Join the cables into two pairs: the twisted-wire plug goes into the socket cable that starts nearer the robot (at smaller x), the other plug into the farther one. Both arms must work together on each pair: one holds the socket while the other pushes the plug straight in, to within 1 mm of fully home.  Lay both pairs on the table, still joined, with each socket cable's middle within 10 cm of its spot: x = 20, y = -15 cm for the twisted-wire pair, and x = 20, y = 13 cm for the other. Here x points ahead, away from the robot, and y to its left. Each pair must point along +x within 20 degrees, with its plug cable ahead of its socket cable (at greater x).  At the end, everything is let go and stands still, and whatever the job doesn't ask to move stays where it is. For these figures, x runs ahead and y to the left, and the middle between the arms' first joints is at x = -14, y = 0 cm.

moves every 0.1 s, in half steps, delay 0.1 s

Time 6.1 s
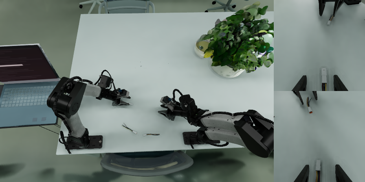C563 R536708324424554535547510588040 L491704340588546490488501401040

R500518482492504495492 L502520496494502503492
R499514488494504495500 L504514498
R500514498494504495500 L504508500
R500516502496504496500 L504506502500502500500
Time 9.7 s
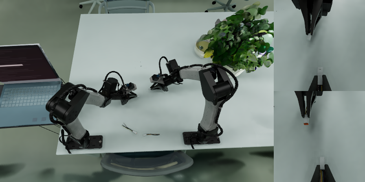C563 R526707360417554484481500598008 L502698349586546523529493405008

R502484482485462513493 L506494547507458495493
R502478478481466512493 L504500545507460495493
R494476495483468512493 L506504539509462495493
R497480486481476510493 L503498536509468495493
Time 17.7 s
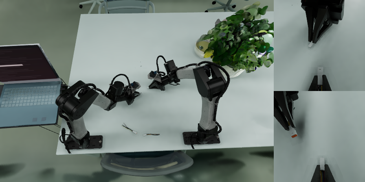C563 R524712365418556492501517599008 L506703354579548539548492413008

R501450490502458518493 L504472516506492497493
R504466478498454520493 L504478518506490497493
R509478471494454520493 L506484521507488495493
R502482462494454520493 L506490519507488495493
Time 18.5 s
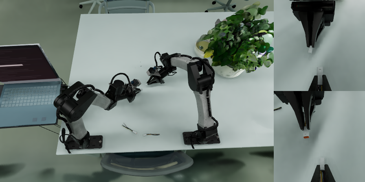C563 R522706367420548465463507593008 L507697358578542546552498415008

R487490467491484511493 L505516511498492496493
R485494468491486511493 L505518509498494496493
R487494471491488509493 L505518509498494496493
R488492477491490509493 L505516509496494498493
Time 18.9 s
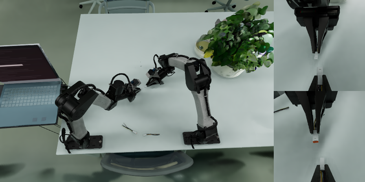C563 R520707364422546458456506589008 L507698359578541548553498415008

R494490481491494507493 L505514507496494498493
R497488486491496507493 L505512507496496498493
R499486486491498505493 L504516502496496498493
R499488488491500505493 L504516502496496498493
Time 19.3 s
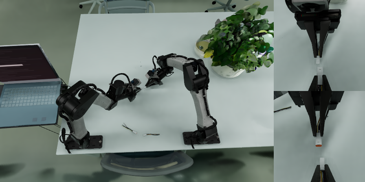C563 R519707364423545456452505588008 L508698359578540549554499416008

R499488486489500505493 L502514500496496498493
R499490488491500505493 L502506502
R499494492494500503493
R501498494
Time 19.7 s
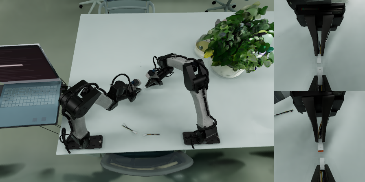C563 R519706362422542454452506588008 L508699360577540549555497416008

hold
hold
hold
hold
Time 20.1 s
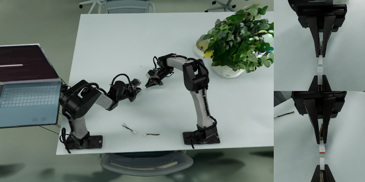C563 R519705362421541454452507587008 L508699360577540550555497417008

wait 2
R498500500
R496498500
R492496497502498500493
R490494497
R490494499
R494494501
R496494504
R498494504
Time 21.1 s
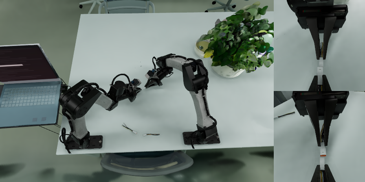C563 R518705361422541453451507587008 L508699360577540550555497417008

R498494504
R498494504
R498494504
R498494504
R498494504
R498494504
R498494504
R498496504
R498496504
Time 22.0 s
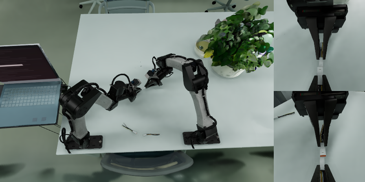C563 R518705361422541453451507587008 L508699360577540550555497417008

R500496504
R500496504
hold
hold
hold
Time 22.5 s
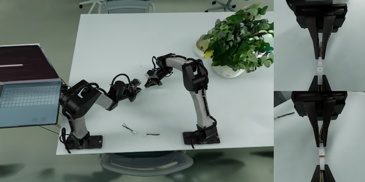C563 R518705362422541453451507587008 L508699360577540550555497417008

hold
R500496502
R500496502
R500494502
R502496500
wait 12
R496498496502498500493
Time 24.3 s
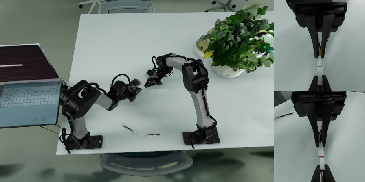C563 R518704362422541453451506587008 L508699360577540550555497417008

R493498491
R489498489502496500493
R487498487
R485502485502494500493
R485500485
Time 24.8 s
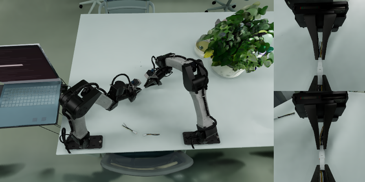C563 R517704361423542452450506586008 L508699360577540550555497417008

R483500486500494502493
R481498486502494502493
R479498488502494502493
R479498488
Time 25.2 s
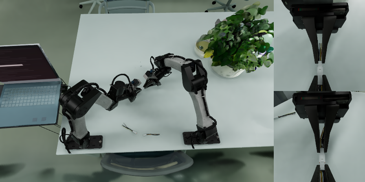C563 R516704360424543451448505586008 L508699360577540549555496416008

R475498488500494504493
R473498485500494504493
R475498486500494504493
R477498486497496506493
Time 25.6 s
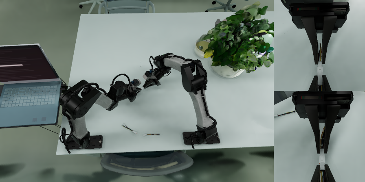C563 R515704360425544451447504585008 L508700360577540550555496417008

R477498486495496506493
R477498486495496506493
R477498486495496506493
R479498486495498508493
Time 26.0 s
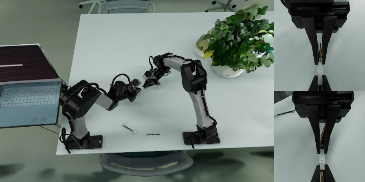C563 R515704360426546451446503584008 L508700360577540550556497417008

R483498488493500507493
R483498488493500507493
R483498486493500507493
R483498488493500507493
R483498488493500507521
R485498489493500507521
R485498489493500507517
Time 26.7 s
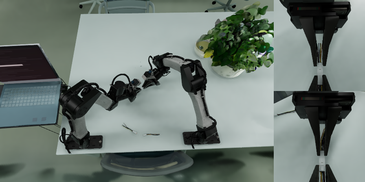C563 R513703359425544450446503584019 L508700360577540550556497417008

R506510503
R521516514499504494500
R525520516501504492500
R534492521501504492514
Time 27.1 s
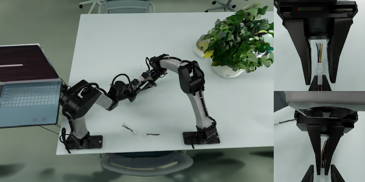C563 R509702356424539448444502583028 L508700360577540550555496417008

R538466524501502492514
R531464515501498492508
R539452508503498494500
R553452493501498494500
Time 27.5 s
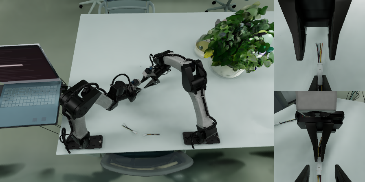C563 R514697361422539451447503585041 L508700360577540550555496417008

R548464460503502492500
R537468433507506495500
R520472421511506495500
R502480434520508500500 L488490503500494500493
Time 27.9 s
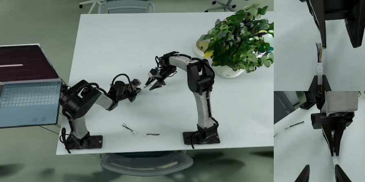C563 R523693351422538451452512587041 L508700360577540550555496417008

R490492437522508502500 L473480507500490500493
R487500445518508502500 L469476507500488500493
R483496446518510502500 L461478506500476500493
R483492448520514504500 L455482510500466500493
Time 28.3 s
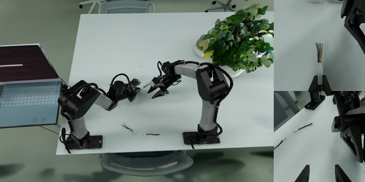C563 R524694339421541455455511589041 L506698360576540552557497418008

R484490454518512504500 L459492508498466498493
R480488454520512506500 L459496512498460496493
R478492456520514506500 L463492513501456494493
R484496460518512504500 L469488511503462492493
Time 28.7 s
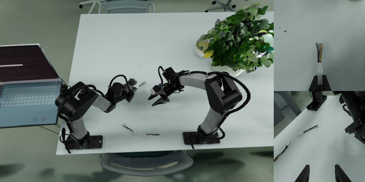C563 R524694327419541459460511591041 L500700362566543562569498428008

R480492460520514504500 L465490513503458492493
R479492464522516504500 L458492516503452492493
R481494470520516504500 L465494513503460492493
R479492468520516504500 L461494512503456492493
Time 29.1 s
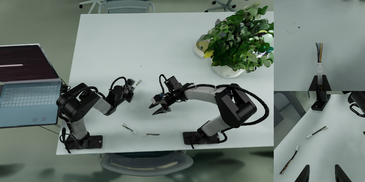C563 R524695314418542462464512592041 L496700363554542573581499441008

R475492467522520506500 L453496514501452492493
R478492478520518506500 L461500508499460494493
R477490472519518508500 L455500508498456496493
R472488475521522510500 L449502507498450496493
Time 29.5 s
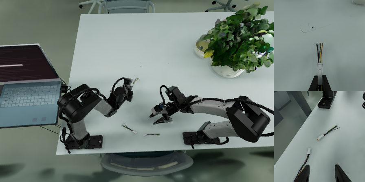C563 R524697302417545466468512594041 L492699365539539583591498458008

R476490458521524510500 L445502509498444498493
R470482453521526510500 L441504508496440498493
R464470473519528514500 L438504514496438498493
R461464486519530516500 L440500518498436496493
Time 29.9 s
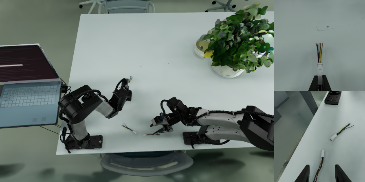C563 R525700289418548468469511595041 L486700366521539590597498478008

R459482508517528516500 L442508519500440498493
R460496520514524517500 L446520515498446500493
R461502530514520517500 L451528509496454502493
R461496532514518521500 L463530507498466502493
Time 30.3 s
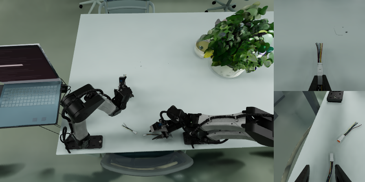C563 R524704284419551473475511596041 L480700369499538592600496503008

R459478530518514526500 L473524505498478502493
R459472526517510528500 L482524504500484502493
R462470522517508528500 L485518505500488500493
R464474521516508526500 L491514507502490500493
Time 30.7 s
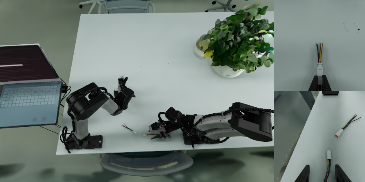C563 R522708285418552476478511597041 L478705370491540591599498511008

R466478519516508524500 L493508511504490498493
R466476521516508524500 L497506514504492496493
R466470521516508524500 L495502512504492496493
R468464521516508524500 L493500507504492496493
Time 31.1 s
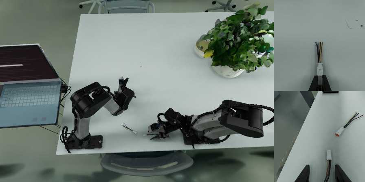C563 R522711285418552476478511597041 L478708370490540591599498512008

R470460521516508524500 L491498507502492498493
R472464519516508522500 L491498505502492498493
R474466518514508519500 L489498505502492498493
R476468518514508519500 L491498505502492498493
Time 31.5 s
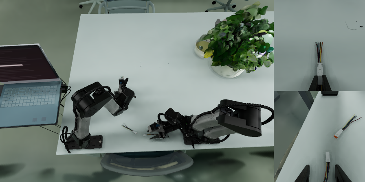C563 R521710285416550477479509597041 L478708370490539591599497512008

R478468518512506519500 L491498505502494500493
R480472516510506517500 L491498505
R483476510507504513500 L492500501
R489482507505502509500 L496500500
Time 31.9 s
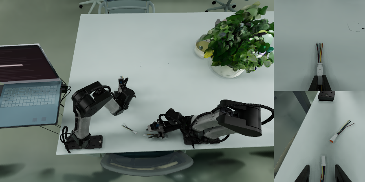C563 R519708287414547481481504598041 L477707371488538592599497514008

R494490501
R496492500
R498494500
R498496500
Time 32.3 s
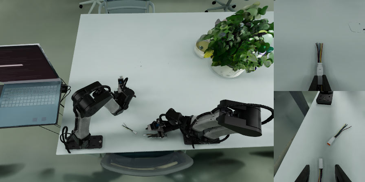C563 R518707288412545483482502598041 L477707371488538592599497515008

R498496500
R498496500
hold
hold
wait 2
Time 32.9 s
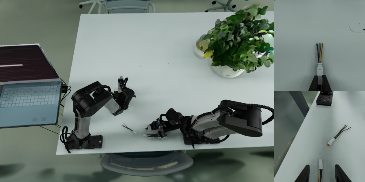C563 R518707288412544483482501598041 L477707371488538592599497515008

L500502500498500500521
L500502500498500500521
L500502500498500500517
hold
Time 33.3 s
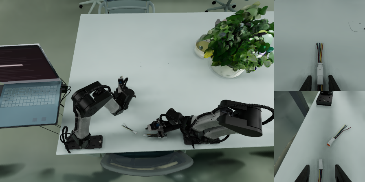C563 R518707288412544483482501598041 L477708371487539591599497515028

hold
hold
L503460486500508498514
L503422472502516500514
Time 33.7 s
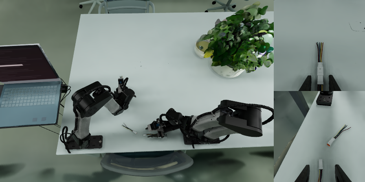C563 R518707288412544483482501598041 L477708371487539591599498515032

L506404456502532500508
L509410445502546502500
L516462435499558508500
L521504430497564514500
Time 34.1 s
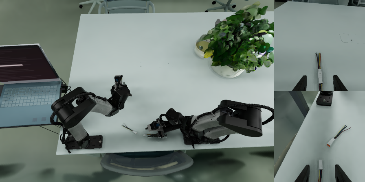C563 R518707288412544483481501598041 L476692367498535594600493505042

L529522430499566512500
L537508433504568504500
L542488438510568497500
L542476440513568493500
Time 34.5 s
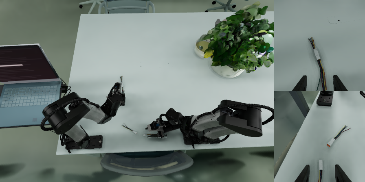C563 R518707288412544482481502598041 L476699356519543588598500479042

L540468440515568491500
L542466436515568491500
L543462432517570492500
L543464428517570494500
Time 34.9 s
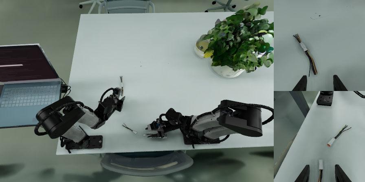C563 R518707288412544482481502598041 L478700348542543580589499454042

L539466425515572493500
L540470421515572495500
L538476417513572495500
L535488409510574499500
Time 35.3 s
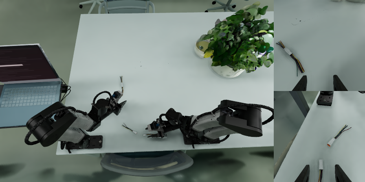C563 R518707288412545482481502598041 L482696340563538568573499432042

L529498404508572503500
L527500402508572503500
L528502400508574503500
L524506398506574503500
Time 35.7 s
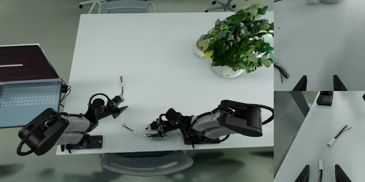C563 R518707288412545482481502598041 L486694331579537549552501415042

L522506398504574502500
L524500398506574499500
L523494404506572497500
L525488408509572495500
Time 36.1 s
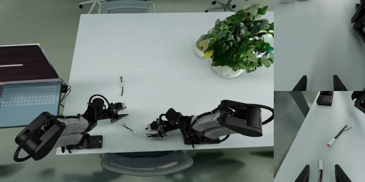C563 R518707288412545482481502598041 L488697320588540524526501403042

L524486412511572493500
L523488410509572493500
L521494408507572493500
L521500404505572494500
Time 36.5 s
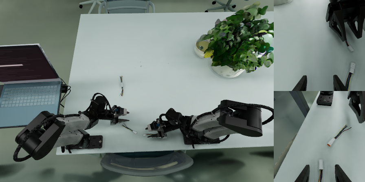C563 R518707288412545482481502598041 L491697312591541501499504400042

L522506400503570494500
L521506406501564492500
L513502423501550490500
L509506447499534490500
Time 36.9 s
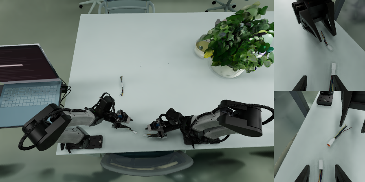C563 R518707288412545482481502598041 L495700301587543476472505404042

L508508463499524488500
L509510471499518488500
L510504475504516484500
L510498477506514482500
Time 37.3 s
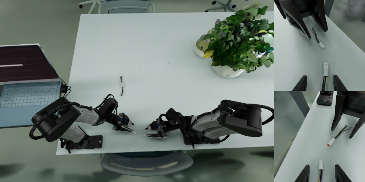C563 R518707288412545482481502598041 L496705298584545470465502406042

L506500476504514484500
L502502474499512486500
L501506472497512488500
L499504470497512490500
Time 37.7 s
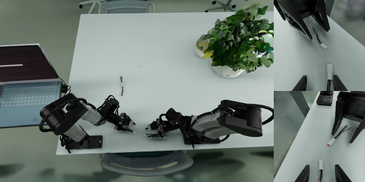C563 R518707288412545482481502598041 L498707299585543470464506407042

L497496470497512490500
L495492471497510492500
L493492469495510491500
L491494469495510493500
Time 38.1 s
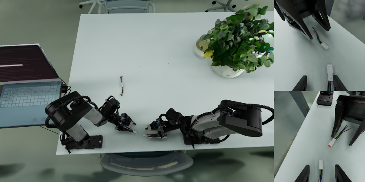C563 R518707288412545482481502598041 L498707299586542470464508407042

L489496469495510493500
L491494471492510495500
L496492480494508495500
L499494488496506496500
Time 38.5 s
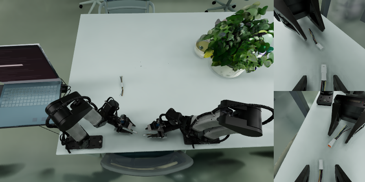C563 R518707288412545482481502598041 L497707296585541467462507408042

L499496494
hold
hold
hold
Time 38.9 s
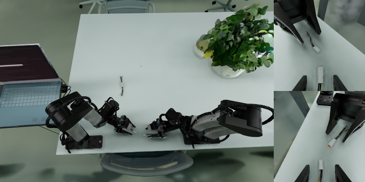C563 R518707288412545482481502598041 L497706295585539465459506409042

hold
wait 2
R498512498498498498487 L502506502500500502486
R498520498498498496487 L504510500498500504486
R496526498498496496492 L504512502498500504492
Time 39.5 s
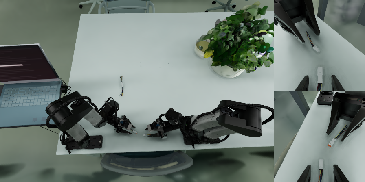C563 R518709287414547482481503598029 L497707294585539464459505409029

R494512499 L508506505
R488504501502496504500 L509502507502502500500
R486500499501496506500 L511500507
R488504499502496504500 L513502507502502500500
